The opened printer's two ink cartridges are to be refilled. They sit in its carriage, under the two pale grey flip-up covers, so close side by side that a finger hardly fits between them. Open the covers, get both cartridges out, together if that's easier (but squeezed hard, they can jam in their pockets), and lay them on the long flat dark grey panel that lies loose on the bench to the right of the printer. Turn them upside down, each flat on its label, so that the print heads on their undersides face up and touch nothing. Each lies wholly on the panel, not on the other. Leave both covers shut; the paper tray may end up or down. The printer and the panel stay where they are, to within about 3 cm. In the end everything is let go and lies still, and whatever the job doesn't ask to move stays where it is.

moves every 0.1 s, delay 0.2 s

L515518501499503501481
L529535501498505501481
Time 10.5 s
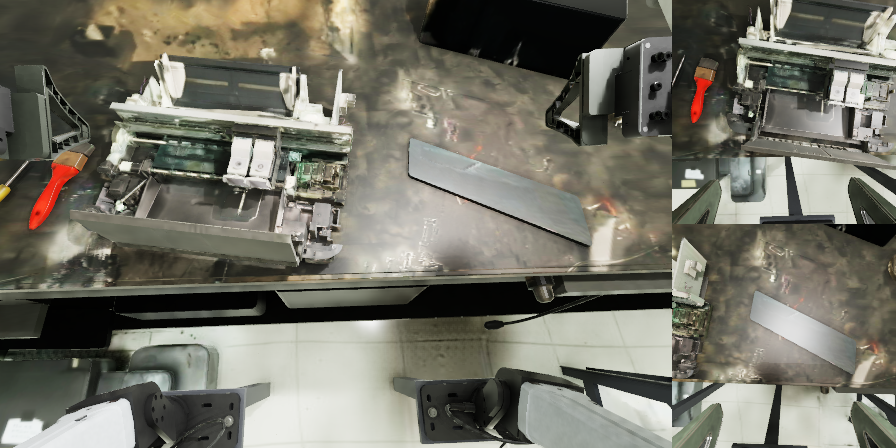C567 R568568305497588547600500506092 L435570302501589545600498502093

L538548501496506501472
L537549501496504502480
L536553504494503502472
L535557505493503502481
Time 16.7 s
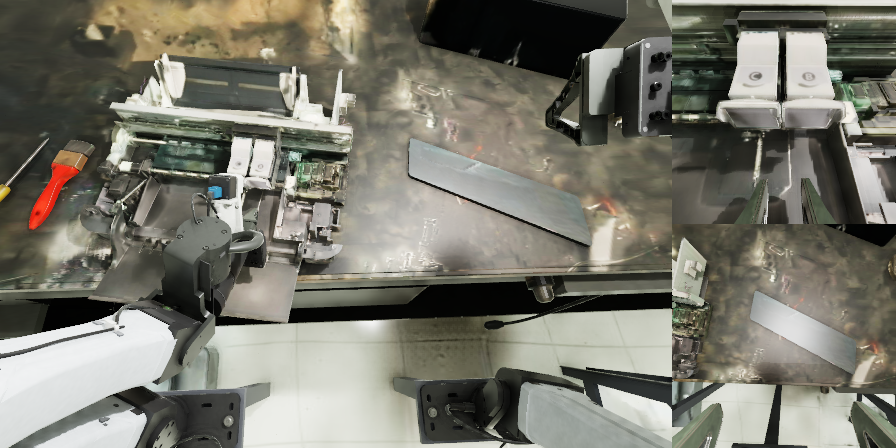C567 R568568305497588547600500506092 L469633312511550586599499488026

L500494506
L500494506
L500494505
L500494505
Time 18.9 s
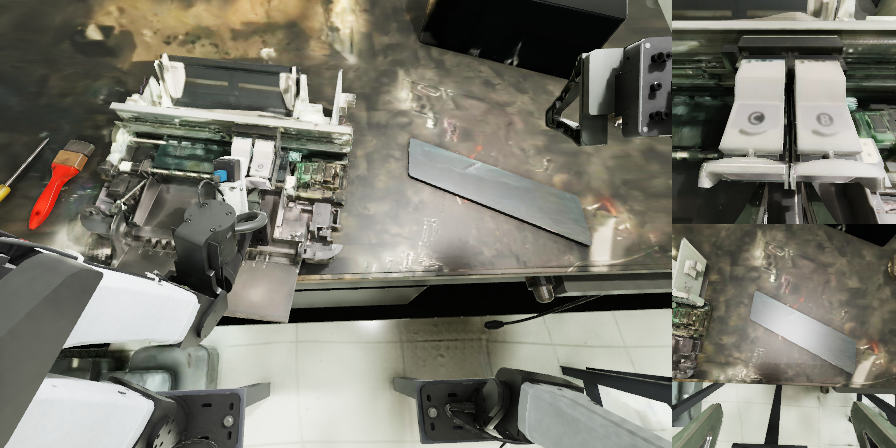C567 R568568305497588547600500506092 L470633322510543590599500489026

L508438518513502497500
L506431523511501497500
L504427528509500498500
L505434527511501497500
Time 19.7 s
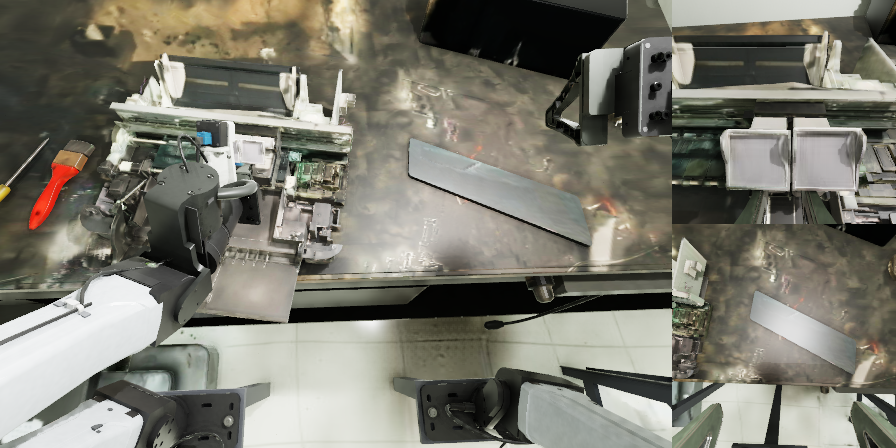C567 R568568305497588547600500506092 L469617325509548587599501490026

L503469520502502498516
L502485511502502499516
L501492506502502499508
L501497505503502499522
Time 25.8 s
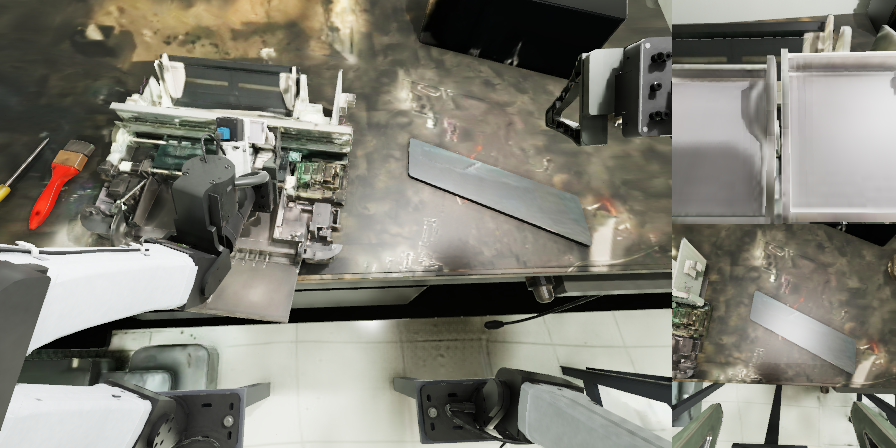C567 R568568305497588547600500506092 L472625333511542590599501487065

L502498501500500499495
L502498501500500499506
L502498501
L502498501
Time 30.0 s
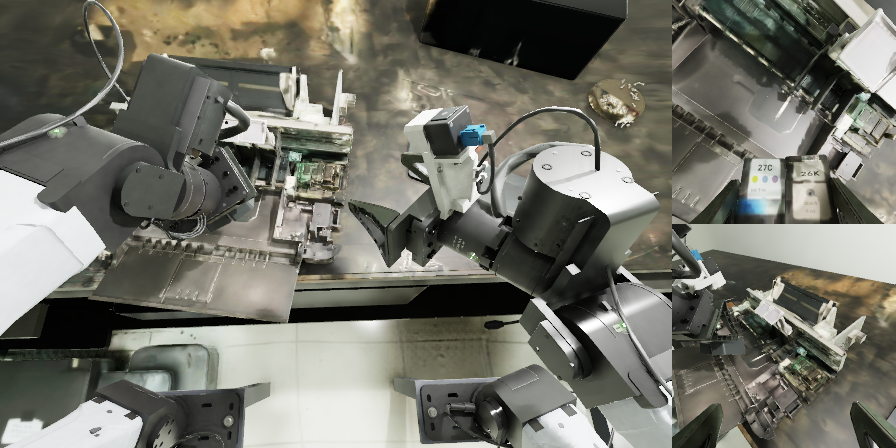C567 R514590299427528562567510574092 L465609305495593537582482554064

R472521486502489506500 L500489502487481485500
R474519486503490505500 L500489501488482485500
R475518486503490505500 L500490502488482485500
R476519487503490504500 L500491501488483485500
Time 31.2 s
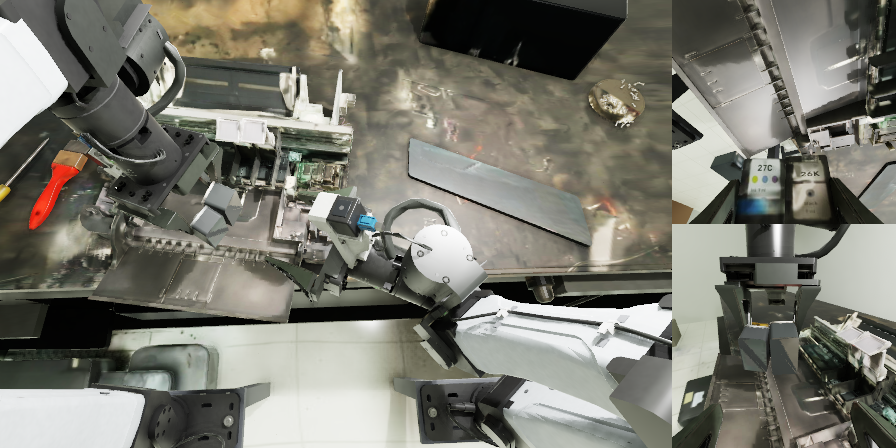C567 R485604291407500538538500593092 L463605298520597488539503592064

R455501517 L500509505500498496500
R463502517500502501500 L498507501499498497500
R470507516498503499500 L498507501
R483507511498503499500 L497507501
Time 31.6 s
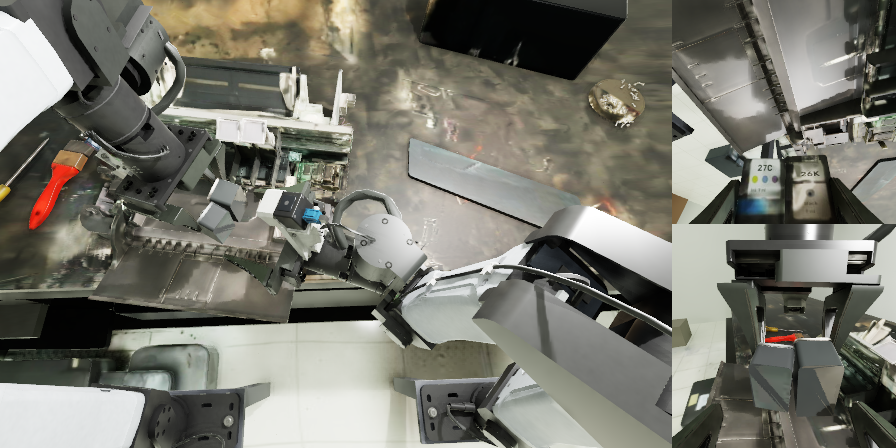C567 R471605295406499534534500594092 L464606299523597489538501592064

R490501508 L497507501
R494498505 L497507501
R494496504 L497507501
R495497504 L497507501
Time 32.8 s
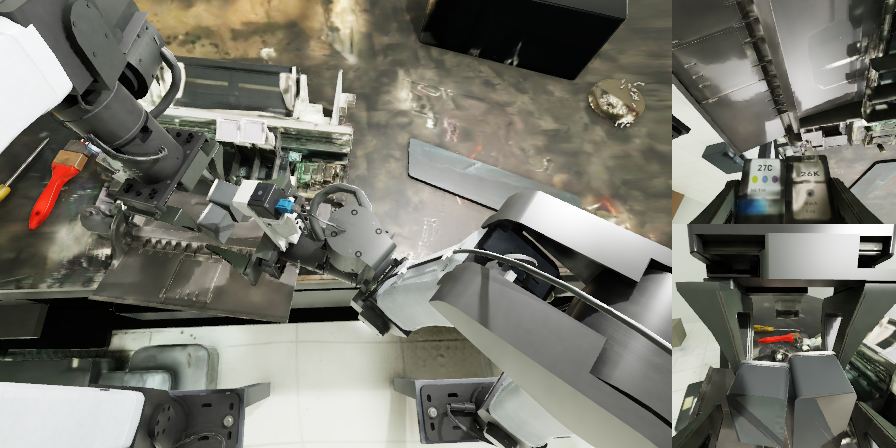C567 R467607297407500536536501593092 L463607300525596489536501593064

hold
hold
hold
R499499500500500500495
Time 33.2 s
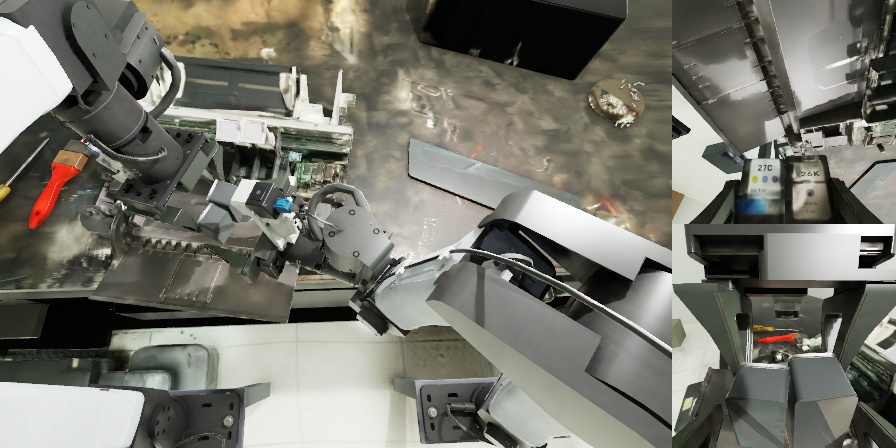C567 R467607297407501536536501593092 L463607300525596489536501593064

R499499500500500500495
R500499500500500500492
R500500500500500500492
R500500500500500500492
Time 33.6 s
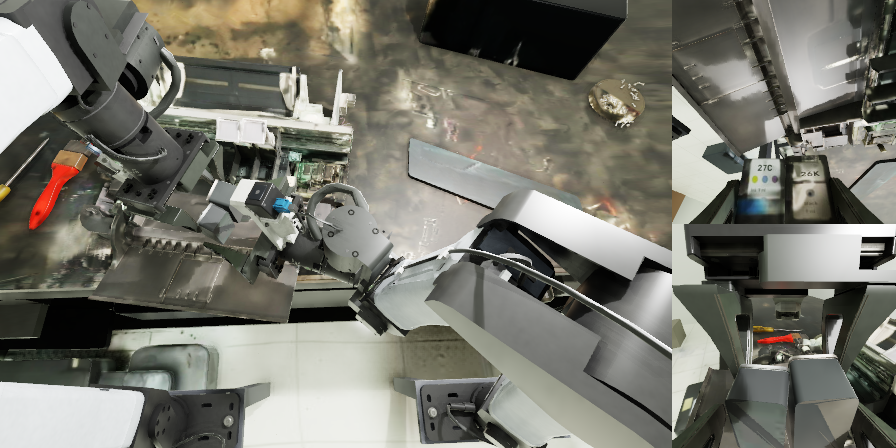C567 R467607297407500536536501593085 L463608300525596489536501593064

R500500500500500500492
R500500500500500500492
R500500500500500500492
R500500500500500500492
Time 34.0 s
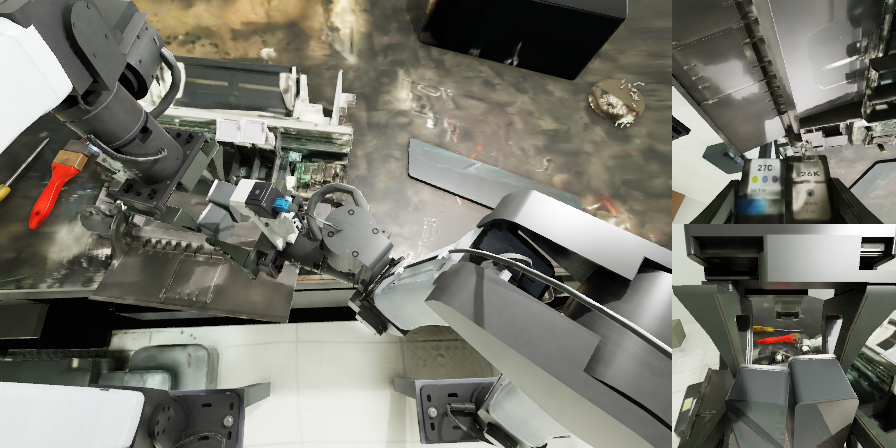C567 R467607297407500536536501593073 L463608300525596489536501593064

R500500500500500500492
R500500500500500500492
R500500500500500500492
R500500500500500500492
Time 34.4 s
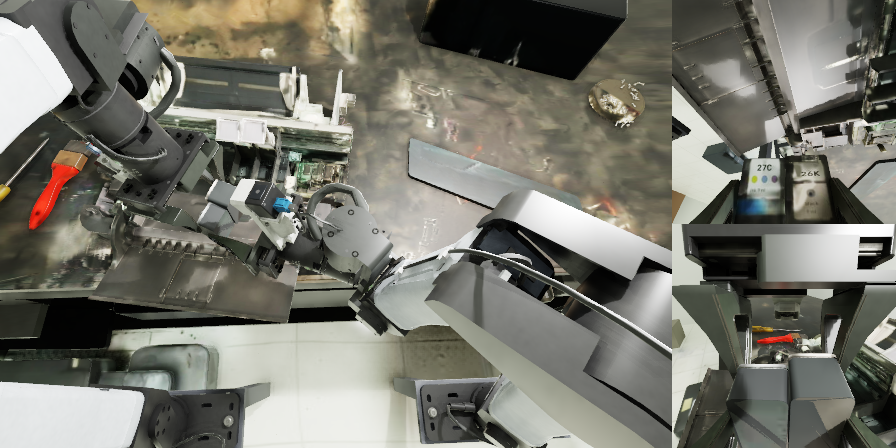C567 R467607298407500537537501593064 L463608300525596489536501593064

R500500500500500500495
R500500500500500500495
R500500500500500500506
hold
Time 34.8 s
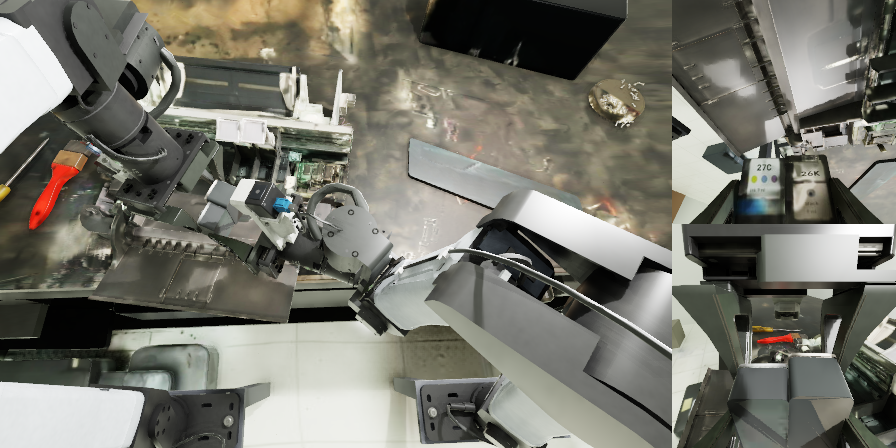C567 R467607298407500537537501593064 L463608300525596489536501593064

hold
hold
L501500499500500500523
L501499499500500500523
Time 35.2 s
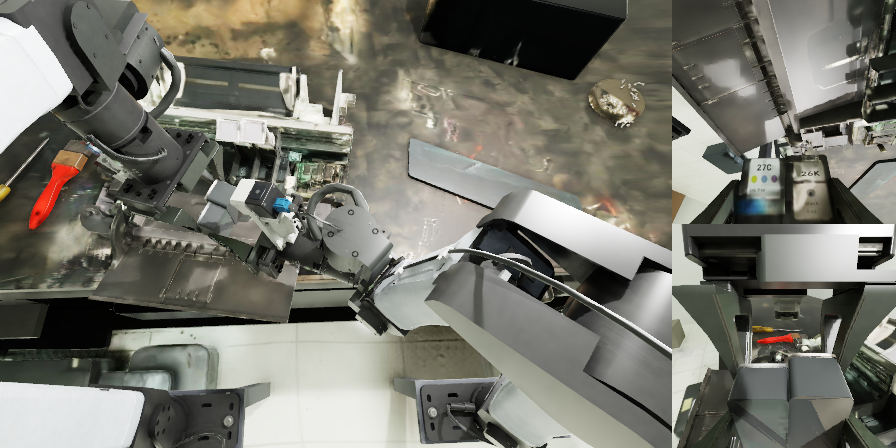C567 R467607298407500537537501593064 L463608300525596489536501593064

L501500499499500500512
hold
L498486503504501504500
L496472507509502508500
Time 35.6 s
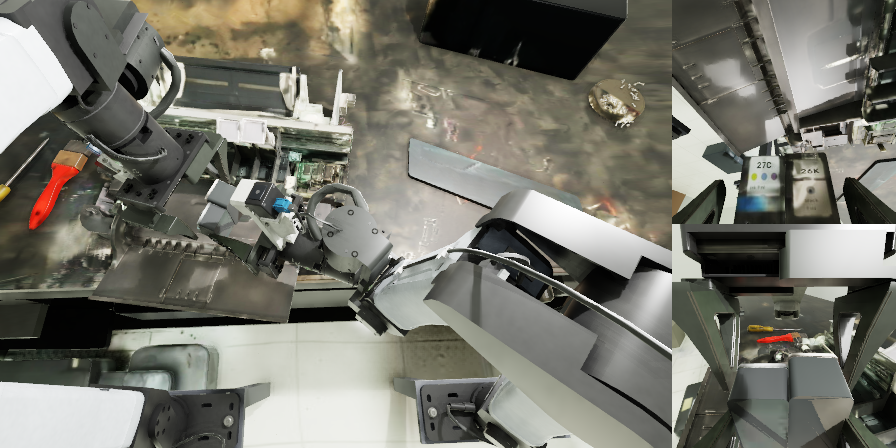C567 R467607298407501537537501593064 L463608300526596489536501593086

R521498493 L494471513511504511500
R543497486500501499500 L493475516511506513500
R554497483498502498500 L495482517512511513495
R551492487497503499500 L498485520513515513495
R543498495492504498500 L501487523514520512491
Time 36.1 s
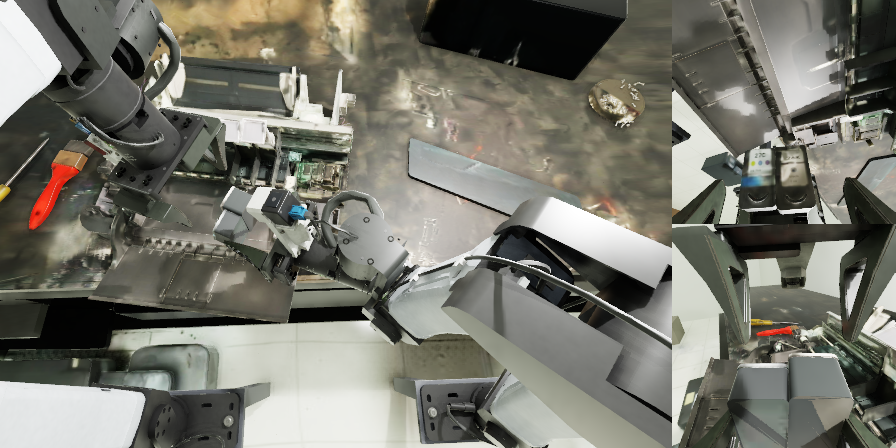C567 R477608295408504539539502592064 L463602303518598496541497591084

R539504502488506496500 L503488525515522512491
R535497510487508497500 L503488526515524512491
R531487515488509498500 L504488525515524512493
R531487516488510499500 L504487526516525513491
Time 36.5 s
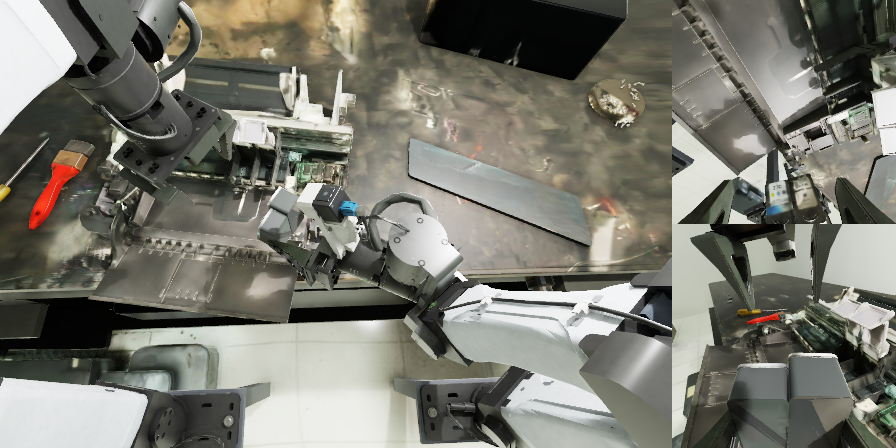C567 R490610296412516546548511587064 L465600309509599505559491581071

R530486517488511499500 L504487526516525513492
R530487518487511498500 L503487522515526513491
R530487518486511497500 L501488518515526513493
R530486519486512497500 L502488518515526513491
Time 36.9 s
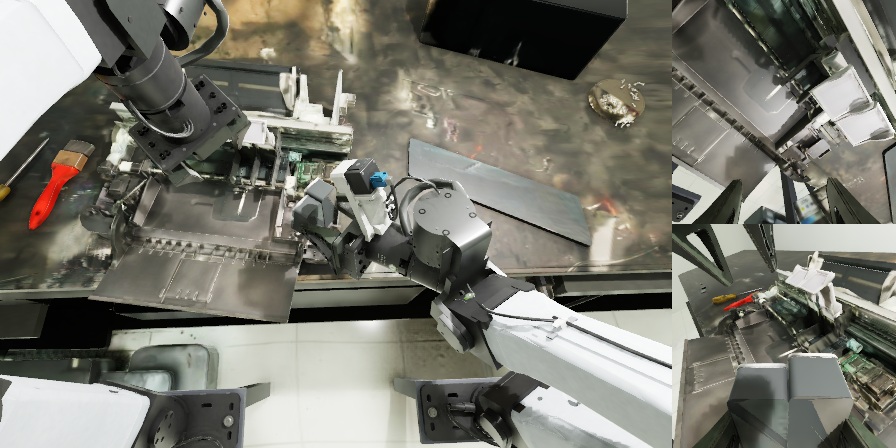C567 R501612301422534552561525575064 L467599315504599517577487563058

R530486519487512497500 L502488517515526514493
R530490520485512496500 L503487515514526514491
R530495520484513495500 L503486515515526514494
R530495521484513495500 L503484515515525513491
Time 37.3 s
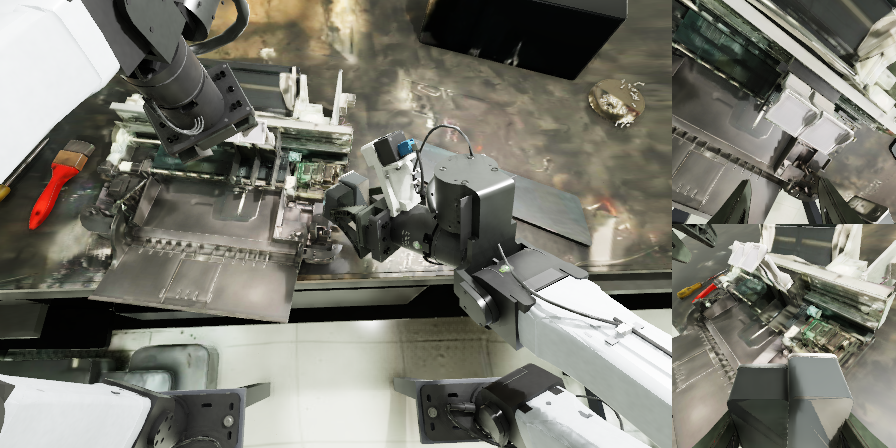C567 R512614305434553553574535557064 L470598323501595530591487539046

R531497521483514494500 L503484514514525513494
R533496522483515493500 L503484515514525513491
R533495523484515493500 L504485515514524513494
R534496523484515492500 L502495522512523511500
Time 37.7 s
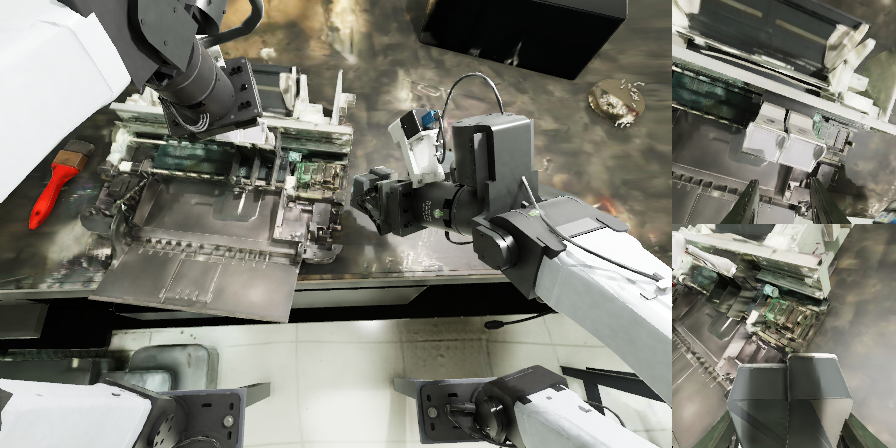C567 R523615310447572546585540536064 L472597330502590543598491515035

R535498522483515492500 L500504529509522509500
R535499522483515492500 L499516524506517507500
R536499523484515492500 L499531517503512505500
R536500522484515492500 L500527506500508504500
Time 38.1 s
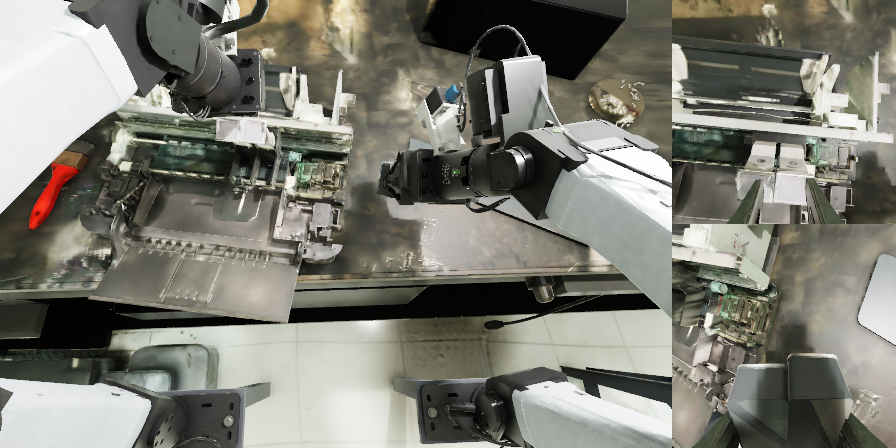C567 R533616315462586533592536512064 L473596339506584554600497494032

R536501521484515491500 L500514500499505503500
R537501520484515491500 L500502500501503502500
R537502520484514491500 L500498501
R538502520484514492500
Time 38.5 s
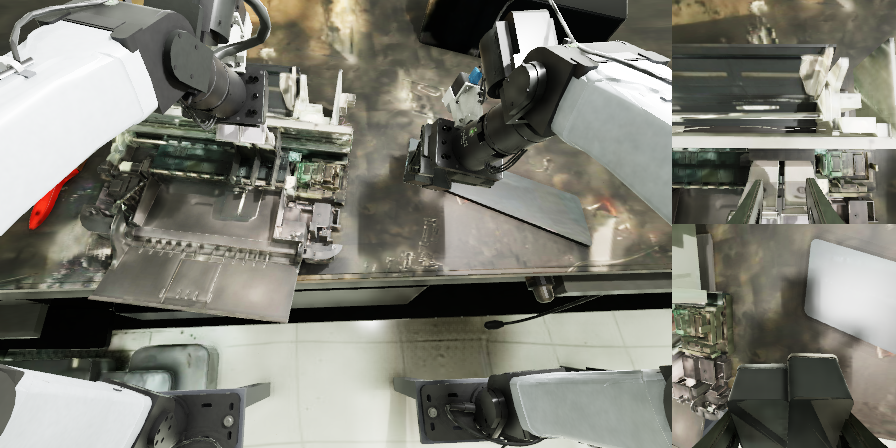C567 R544617320475595517596527490064 L474604341507584553599500488032

R538503520484514492500 L499498501
R538504519484514492500 L499497501
R538505519485513491500 L499498500
R535507517486512492500 L499498500
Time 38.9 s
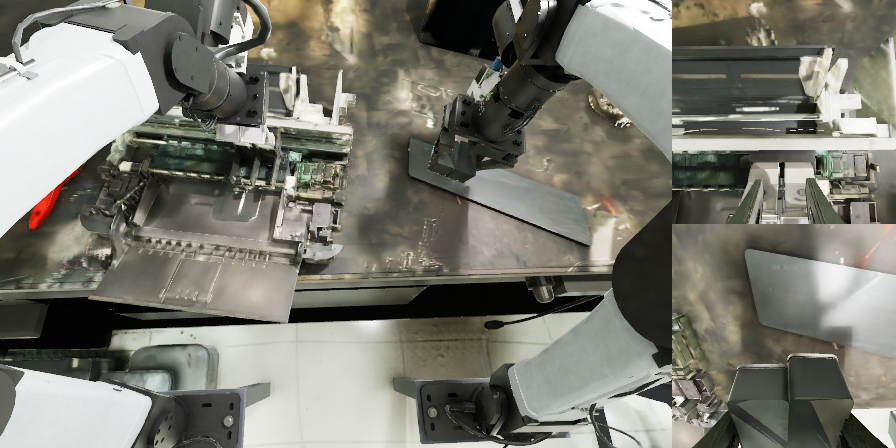C567 R555618326484599499595515472064 L474604341507584554599500487032

R533509516487511492500 L499497500
R524521511491508494500 L499497500
R515532508496505496500 L499497500
R509525502498502498500 L499497500
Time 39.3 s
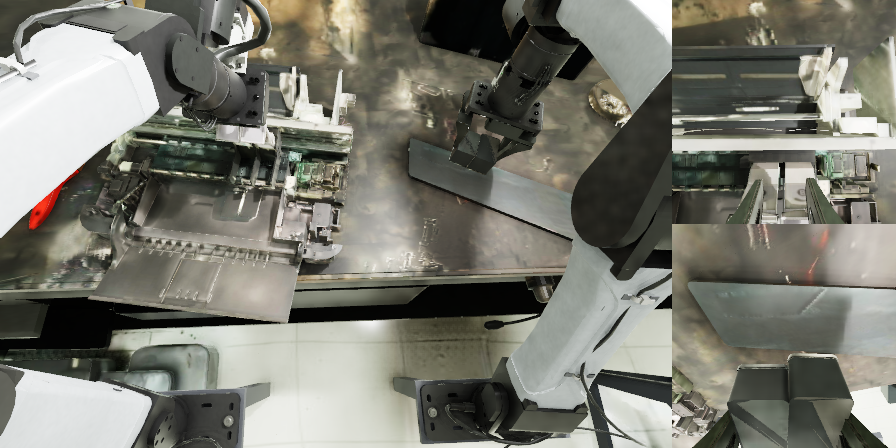C567 R564621331491598485592503460064 L474604341507584553599500487032

R506516495497502499500 L499497500
R505510492496501500500 L499497500
R505509493496501500500 L499497500
R504508493496501500500 L499496500
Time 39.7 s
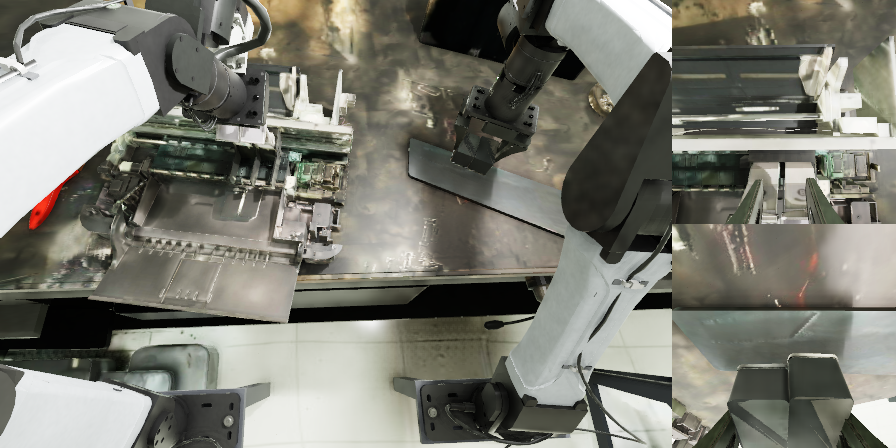C567 R565625333492599486591501459064 L474604341507584553599500487032

R504508493496501500500 L499496500
R504508494497501500500 L499496501
R505508494497501500500 L499496500
R504508493496501500500 L500496500
R504508493496501500500 L499496501
R504508494497501500500 L499496501
R504508494497501500500 L500496500
R504507493497501500500 L499496500
R504507493497501500500 L499496501
R503519490495501500500 L501498494502500499500
R502532486493501500500 L503500487504501499500
R502536486493501500500 L501504477503501499500
R503534487493501501500 L499505470
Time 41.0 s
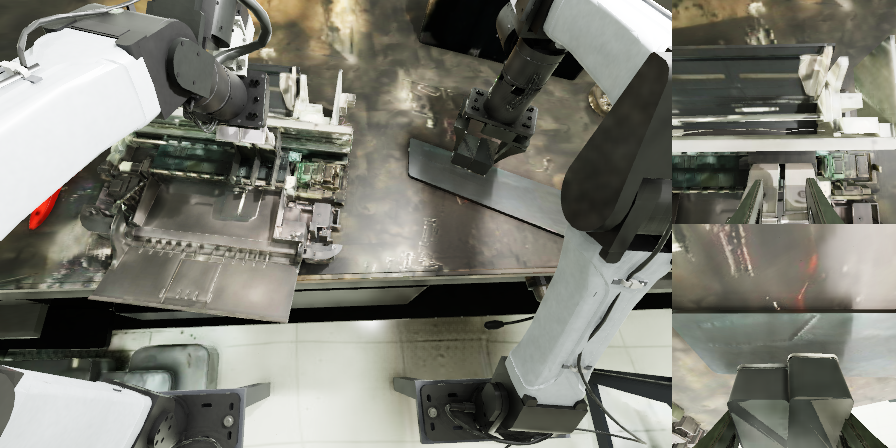C567 R565628333493599486591501459064 L473606340507584554599500487032

R503526489495501501500 L499511471
R503521490496500501500 L499516474
R502517492497500500500 L499521481501499500500
R502514494 L499524485
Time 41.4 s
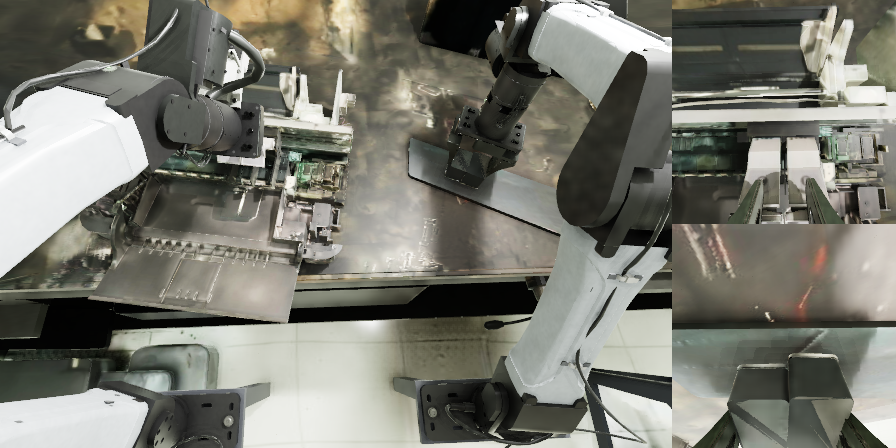C567 R565636332492598483591500459064 L472610331508583556599500486032

R503512493497500500500 L501515490
R504511494497501501500 L501513492
R504510494 L502510496500498500500
R503510494497500500500 L502511496
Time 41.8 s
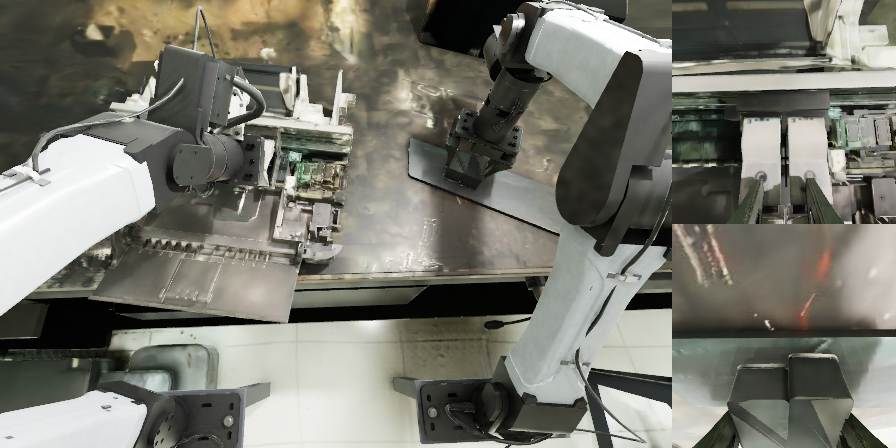C567 R565637333493598484591500459064 L471618327508583555599500485032

R502510495 L501511496
R503510495498500500500 L501512496
R503510495 L501512496498498501500
R504510496 L501512497497498501500
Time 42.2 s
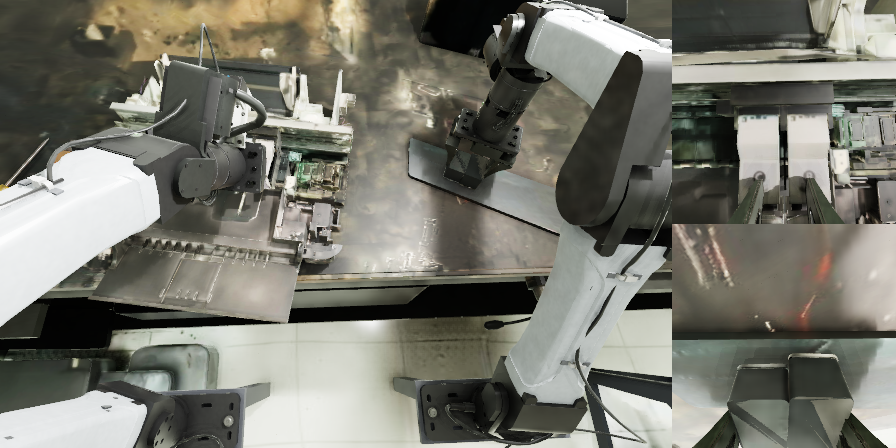C567 R565637333493598484591500459064 L471621327508582556599500486032

R504507495 L501507497497498501500
R504504495 L501504497497499501500
R504504496 L501504497497499501500
R503505496 L501504497
R503504496 L501504497
R503505496 L501503497
R504505496 L501504497
R504504496 L501503497
R504504496 L501504497
R504505496 L501504497
R504505496 L501504497
R503505496 L501503497
R503504496 L501504497
R504504496 L501502499
R504505496 L501502499
R504505496 L501503499
R504504496 L502502499
R503504496 L501503499
R503505496 L501503499
R504505496 L501503499
R504504496 L501503498
R505506494498501501522 L504488500500499500500
R506508492497502501522 L506473504503500499500
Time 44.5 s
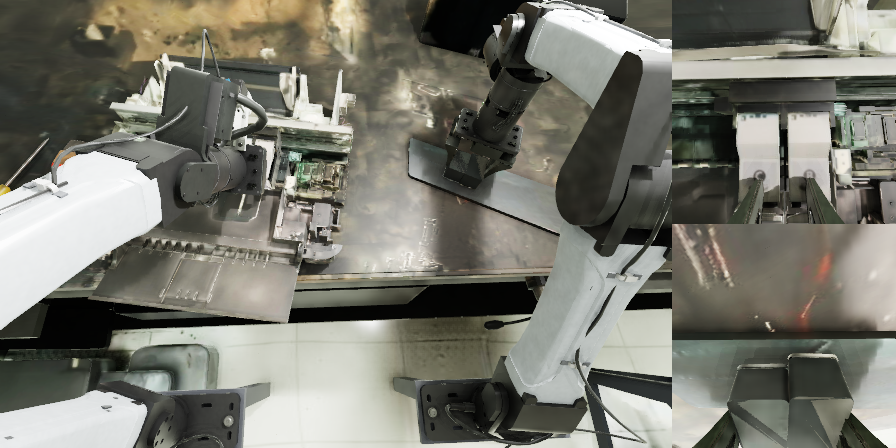C567 R565637333493598484591500459064 L471621327508582556599500486032

R506509491496501501512 L507466507505500498500
R506509491496501501500 L507459508507500497500
R505509491496501501500 L506453508508500497500
R505495495499501500500 L505453505509499497500
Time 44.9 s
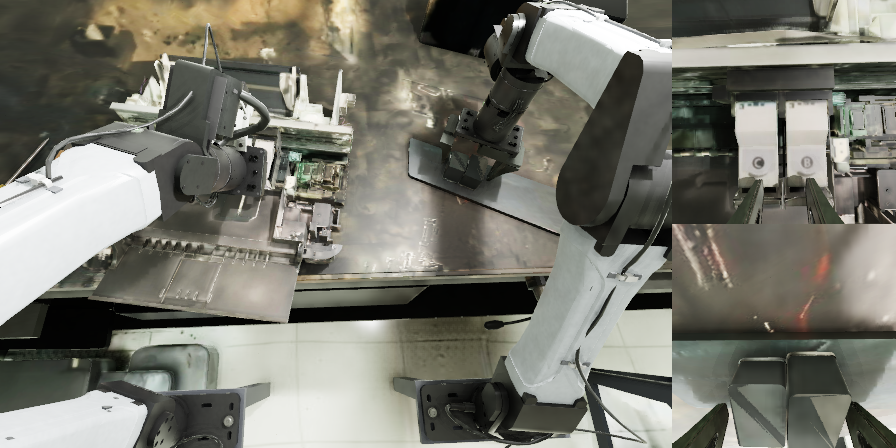C567 R566637333493598484591500458084 L471620324507585551599501486032

R505480499501501500500 L504455505510499497500
R505472503503501500500 L504461503509499497500
R502463505506500499500 L501469494510499498500
R500460502508500499500 L498475486511499498500
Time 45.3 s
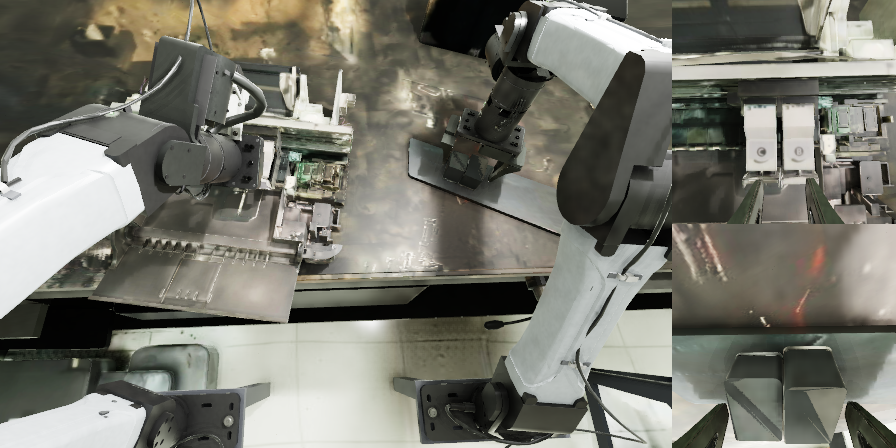C567 R566635332492598483591500458084 L472612323508584553599500486032

R500466500507500499500 L497481486509499499500
R500470496508500497500 L495487485510499499500
R499475490508500496500 L495491485511498499500
R498479485507500496500 L495491483511498499500
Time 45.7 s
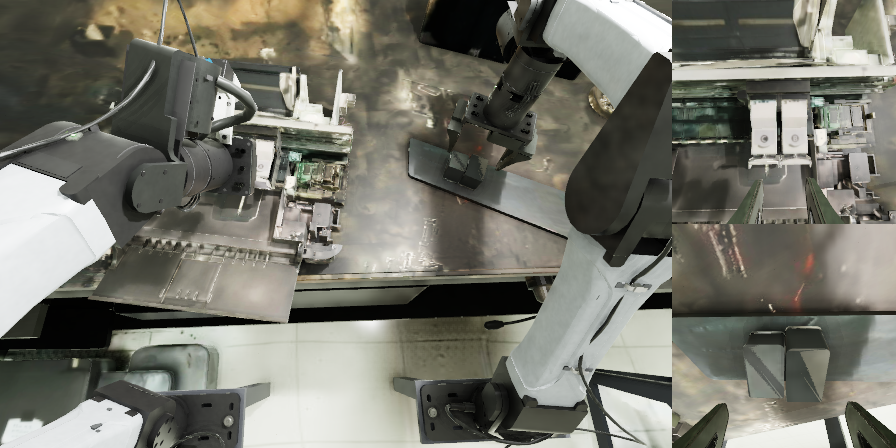C567 R566626333493599489591501458084 L471606319509579560599500485032

R499485487505500497500 L496489490509498500500
R500489489505500497500 L498491497506498500500
R500491490505500497500 L498494501504498500500
R500490490505500496500 L499495501503499500500
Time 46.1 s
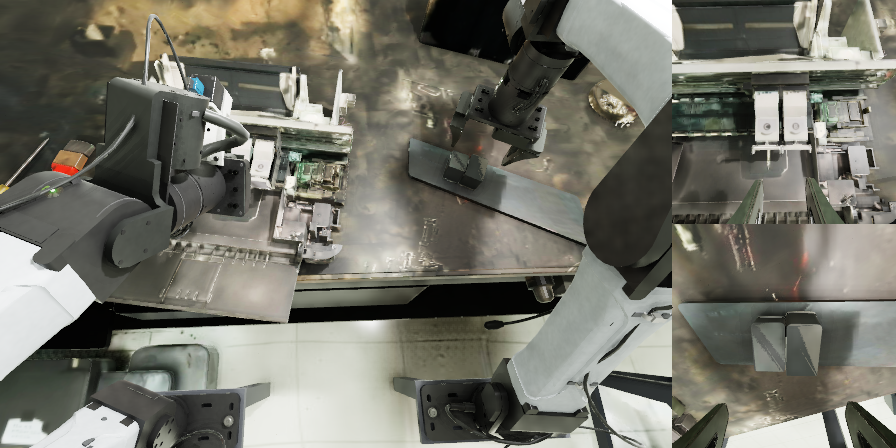C567 R565621331497600496591501458084 L470605314509575566599500486032

R500487491506501496500 L499495501503499499500
R501488491505501496500 L499495501503499499500
R501489491505501497500 L500495501503499499500
R501492492504500497500 L500495501503499499500
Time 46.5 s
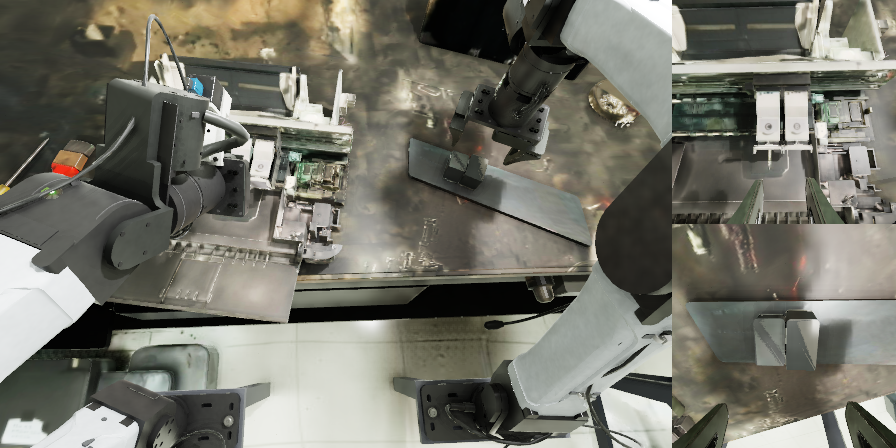C567 R564618330500600502591501458084 L470605314509575566599501486032

R501495492502500498500 L500495501503499499500
R501497493 L500495501503499499500
R501498494 L499495501503499499500
R501499494 L499496500
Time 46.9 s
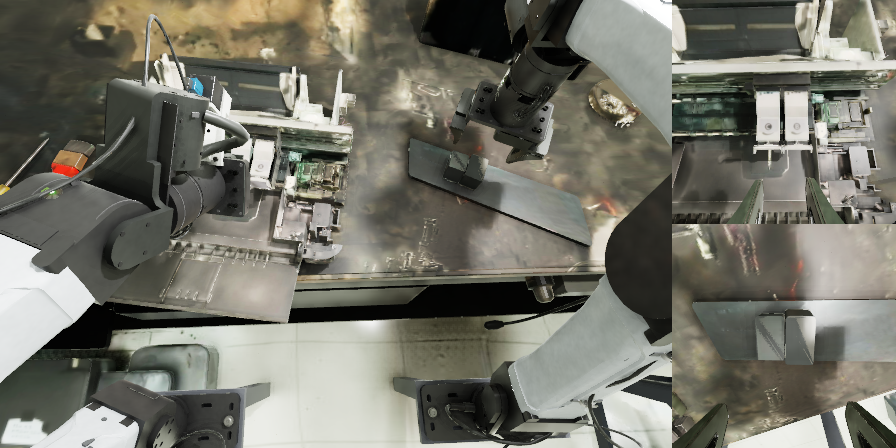C567 R564616329502600505591500458084 L470605314509575566599500486032

R501499494 L499496500
R501499494 L499498501
R501499494 L500498501
R501499494 L500498501
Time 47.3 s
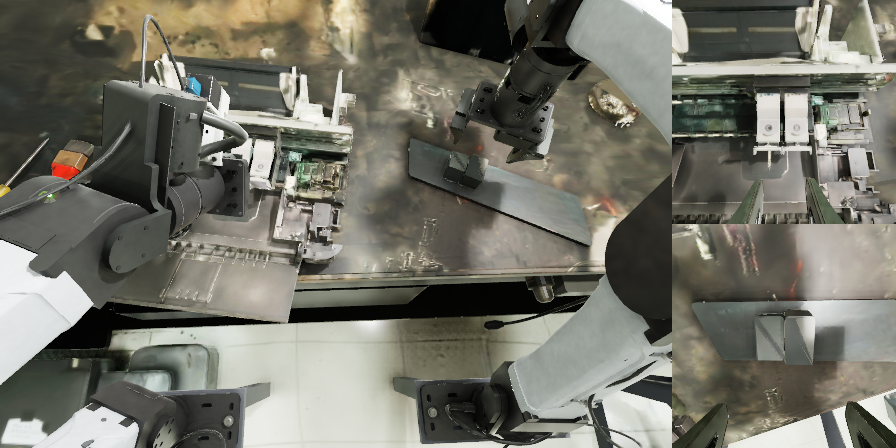C567 R564616329502600505591500458084 L470605314509574567599500486032

R501498495 L499498500
R501497497 L500498500
R501498498 L500498500
R500500499 L500498501
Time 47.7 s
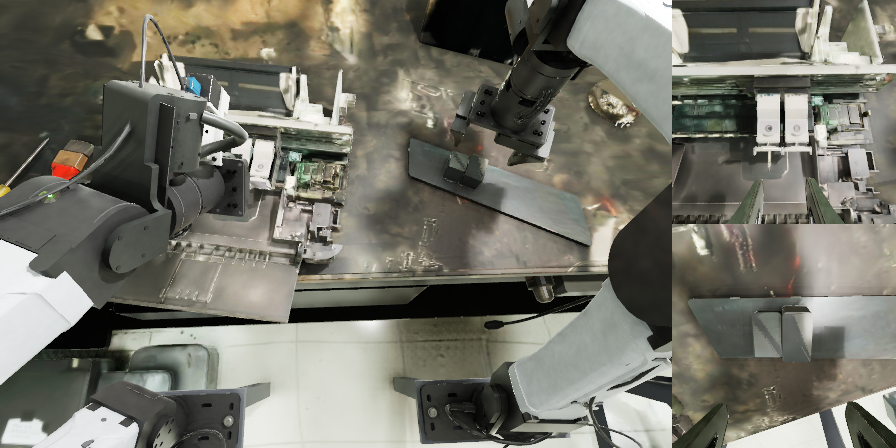C567 R564616328503600505591500458084 L470605314509574567599500487032

L500498500
L500498500
L500498501
L500498500
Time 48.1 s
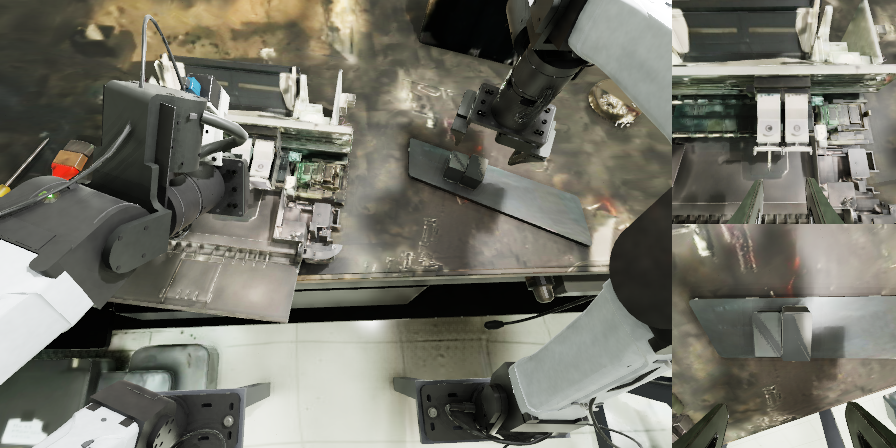C567 R564616328503600505591500458084 L470605314509574567599500487032

L500498500
L500498501
L500498500
L500498500
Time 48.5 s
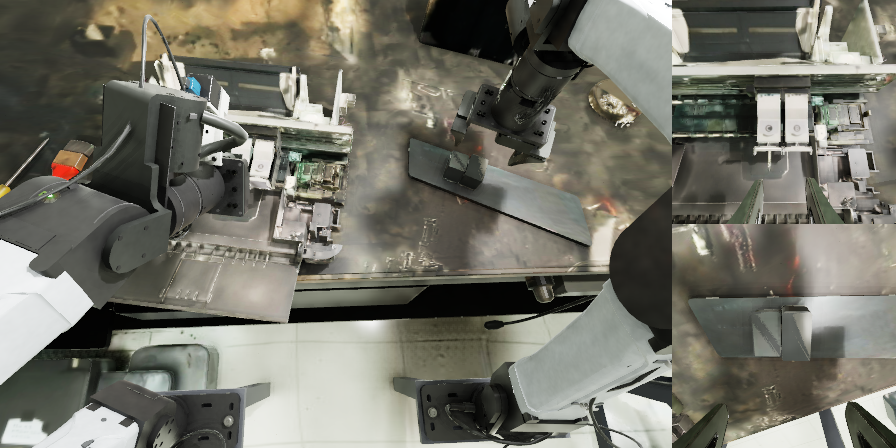C567 R564616328503600505591500458084 L470605314509574567599500487032

L500498500
L500498501
L500498500
L500498500
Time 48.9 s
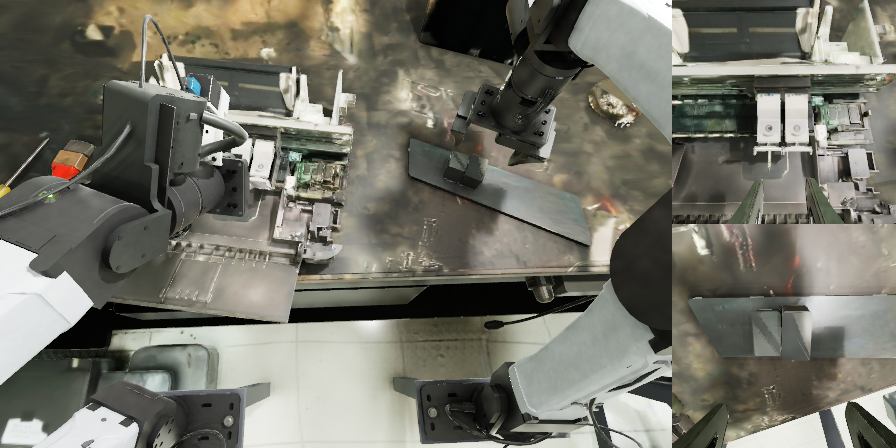C567 R564616328503600505591500458084 L470605314509574567599500487032

L500498500
done
